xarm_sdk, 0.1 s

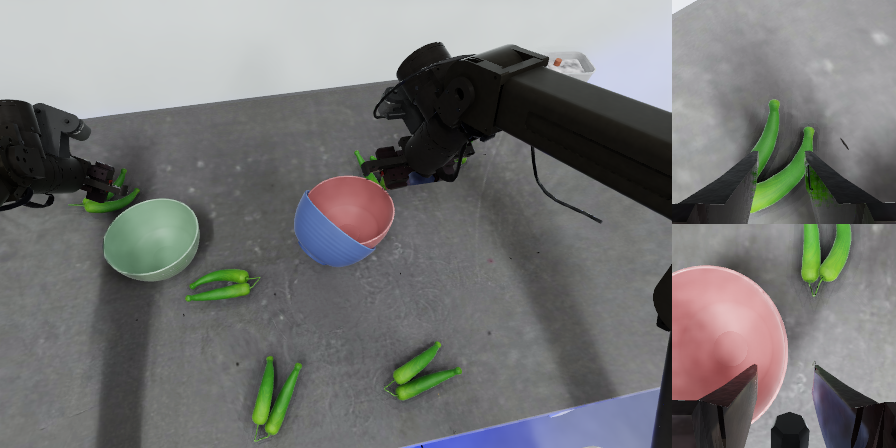R 463 -137 140, 32 18 -93, 15 -98 -14, 33. L 612 349 90, 64 -12 -76, -42 -89 -21, 28. Camera 75 35 607, 57 -11 -81, -18 -98 0
right.set_servo_cartesian([463.1, -136.6, 139.7, -171.3, -19.8, 5.7])
right.set_gripper_position(323)
left.set_servo_cartesian([612.0, 349.5, 90.0, -164.6, -38.4, -34.8])
left.set_gripper_position(267)

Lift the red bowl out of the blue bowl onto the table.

right.set_servo_cartesian([463.1, -136.2, 139.7, -171.2, -19.8, 5.8])
right.set_gripper_position(330)
left.set_servo_cartesian([648.6, 358.7, 67.5, -159.7, -40.7, -43.0])
left.set_gripper_position(276)
